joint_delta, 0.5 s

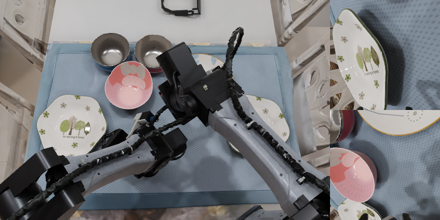R joints 33 86 76 -55 2 87, 303 -40 179, 37 19 -91, -73 -54 -41, 31. L joints -54 97 55 -64 -44 -26, 224 119 77, 45 57 -68, -37 -58 -73, 38. Camera -1 0 850, 38 -3 -92, -1 -100 3

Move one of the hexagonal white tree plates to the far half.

R500504500501500500499 L499501486468483484501
